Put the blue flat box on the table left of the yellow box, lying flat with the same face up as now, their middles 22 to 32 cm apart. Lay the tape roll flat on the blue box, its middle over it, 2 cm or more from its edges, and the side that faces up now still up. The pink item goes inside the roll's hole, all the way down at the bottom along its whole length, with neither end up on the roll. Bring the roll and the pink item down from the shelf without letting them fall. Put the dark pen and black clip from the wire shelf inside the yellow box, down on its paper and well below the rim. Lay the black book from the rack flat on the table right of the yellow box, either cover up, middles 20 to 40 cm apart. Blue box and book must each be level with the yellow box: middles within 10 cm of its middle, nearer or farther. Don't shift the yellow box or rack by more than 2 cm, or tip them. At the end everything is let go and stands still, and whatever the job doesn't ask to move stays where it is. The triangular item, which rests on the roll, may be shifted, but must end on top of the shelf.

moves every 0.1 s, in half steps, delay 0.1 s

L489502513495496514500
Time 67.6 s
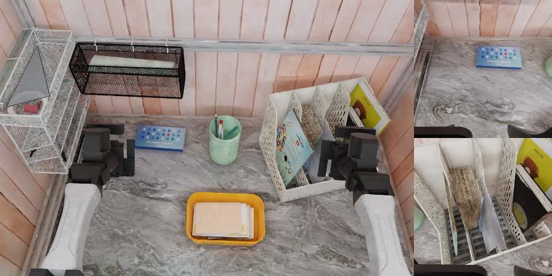C556 R590726379505566575600502492074 L437732384505570571600498495074

L476502528490494529500
L449516547477486555500
L429540558465478576500
L410550566457472593500
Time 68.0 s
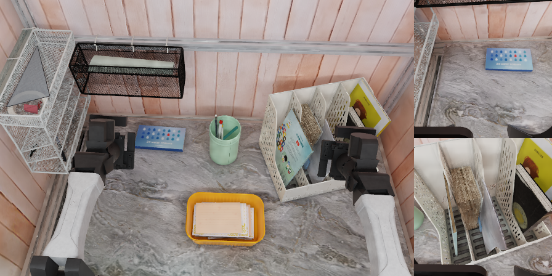C556 R590726379505566575600502492074 L431733392482576563597523500074

L398546566456470603500
L392534565456468609500
L391524561457468611500
L387518553460470603500
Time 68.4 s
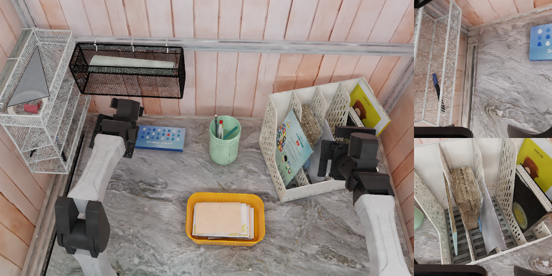C556 R590726379505566575600502492074 L418739403443570543578563502074

L382514543464472594500
L391508517472480568500
L393504494479484545500
L421504491483492525500
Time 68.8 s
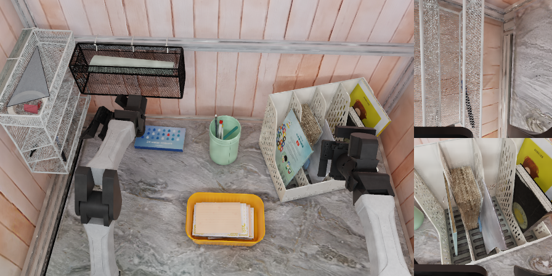C556 R590726379505566575600502492074 L402741410417548529551586502074

L451520489481498513500
L479528489480502507500
L491528489482504505500
L495530488484502503500
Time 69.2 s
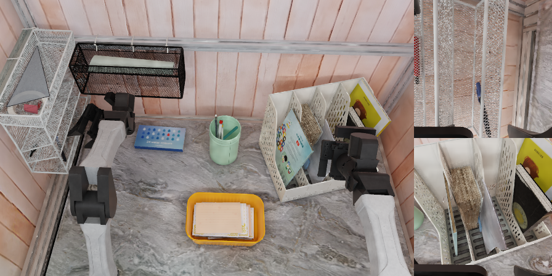C556 R590726379505566575600502492074 L397740411415545527547588501074

L495528486486500503500
L497526486488500503500
L497526486488500503500
L497520488490500503500
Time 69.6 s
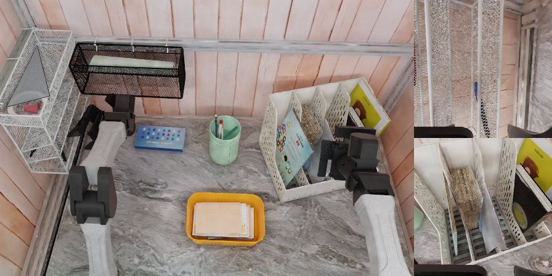C556 R590726379505566575600502492074 L397742410415545526546589498074

L498512494494500502500
L498506498
L498506500
L498504500
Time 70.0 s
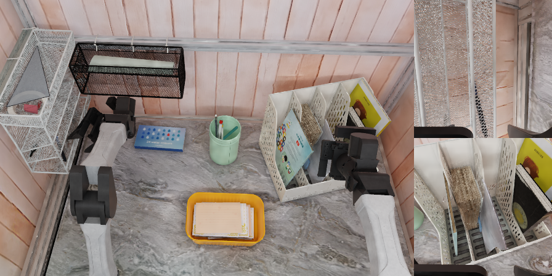C556 R590726379505566575600502492074 L396742409414545526546589496074

L500506500
L500504500
L500504500
L500504500
L500504500
L500504500
L500504500
L500504500
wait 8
L500506506502498492500
L501510512503494486500
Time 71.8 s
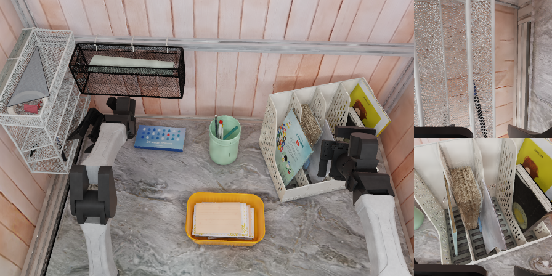C556 R590726379505566575600502492074 L396744408414546523546589493074

L503516514504492474500
L505514520510490461500
L505512518513490457500
L505516520515492457500
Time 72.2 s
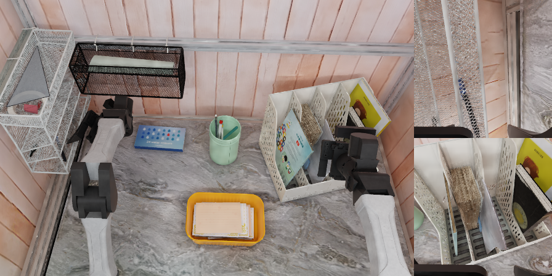C556 R590726379505566575600502492074 L395748408421559516558581492074

L503520518512496461500
L501522518506500466500
L501516518506502472500
L501508516507502476500
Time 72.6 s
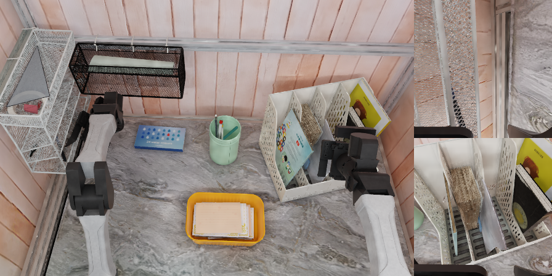C556 R590726379505566575600502492074 L394752408430570514570571494074

L505502516507504480500
L507500516507504484500
L509502515507504482500
L507506516507504480500
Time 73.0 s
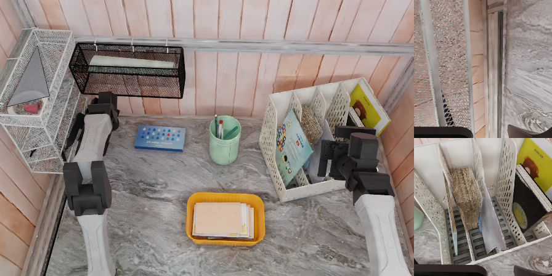C556 R590726379505566575600502492074 L394755408435575515575566495074

L506514508503502480500
L508522500499502482500
L500506496500502492500
L489494489502500500500
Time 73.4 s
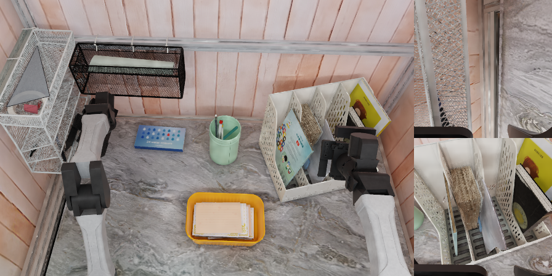C556 R590726379505566575600502492074 L393755408437576515577564495074

L485496483504502504500
L481498477504504506500
L476500471505506510500
L472500466505508514500
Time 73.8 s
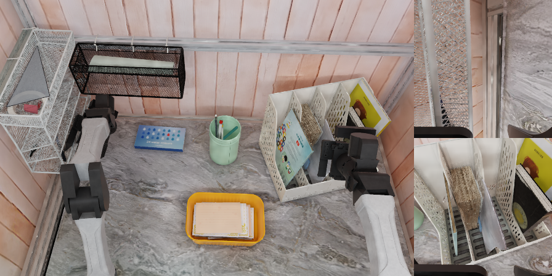C556 R590726379505566575600502492074 L392756408433571522572569497074

L470502462501504514500
L467502458495502514500
L466500460495498516500
L500500500500500500500
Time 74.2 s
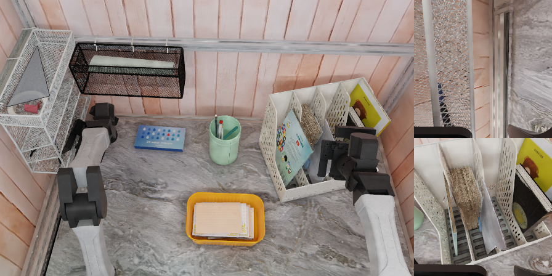C556 R590726379505566575600502492074 L389756406428565525567575497075

L500500500500500500500
L502498508
L503498512508500498500
L503498512506500496500
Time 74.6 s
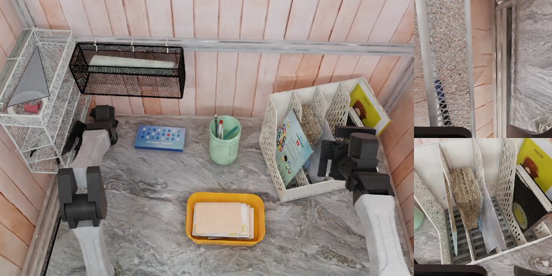C556 R590726379505566575600502492074 L389757404427564524565576495075

L502498508504500496500
L502498508
L502498508
L502498508
L502498508
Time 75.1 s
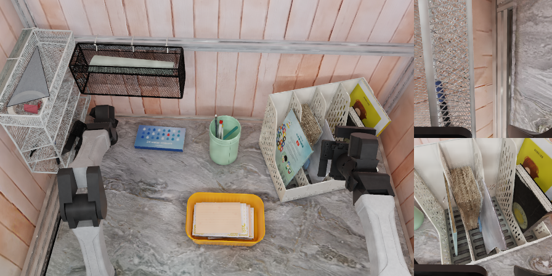C556 R590726379505566575600502492074 L389757404427564524565576495075

L502498508
L502498508
L502498506
L502500504
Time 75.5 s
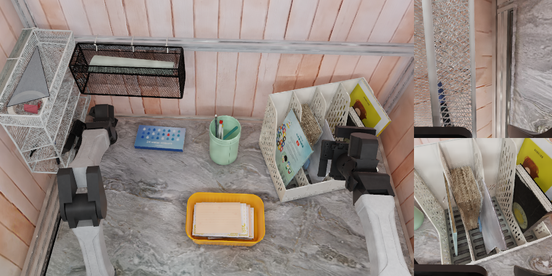C556 R590726379505566575600502492074 L389756405428565524566575496075

hold
hold
L498488504502502498500
L496478504504502496500
L493488490500502496500
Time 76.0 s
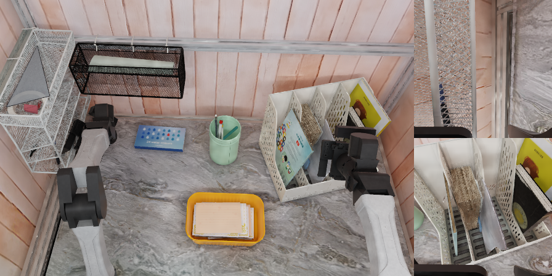C556 R590726379505566575600502492074 L389756406430567525568573497075

L490498475494502500500
L482496465492500508500
L475496455493498514500
L469496448493496516500
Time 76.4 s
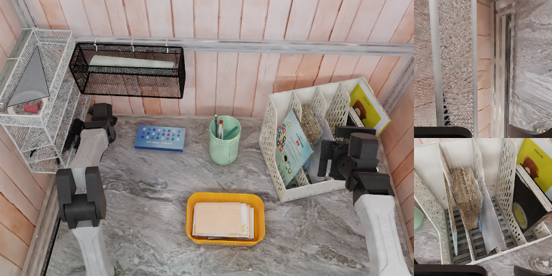C556 R590726379505566575600502492074 L389756406430566527568574497075

L467498444491496519500
L464498442489494519500
L466498442489494517500
L475492451489494521500
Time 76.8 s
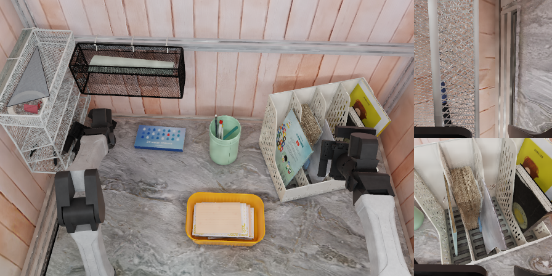C556 R590726379505566575600502492074 L386757404426561528563578497075

L486486459490496527500
L488474465492496537500
L494462468493496545500
L508442473496494536500
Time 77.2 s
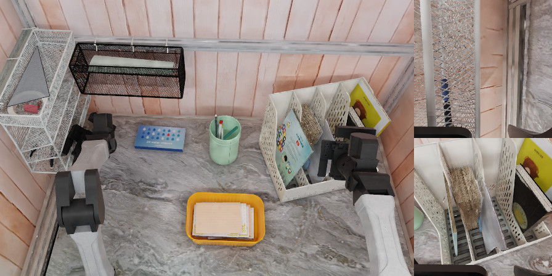C556 R590726379505566575600502492074 L384757402418551527552585498075

L527422482500494526500
L539420484503496518500
L546418493511496511500
L548418493515496509500
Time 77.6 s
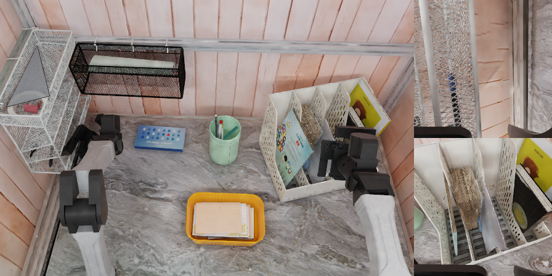C556 R590726379505566575600502492074 L388753400416548524547588491075

L550418493518496507500
L538434492514496505500
L525448488512496505500
L511454489512496507500
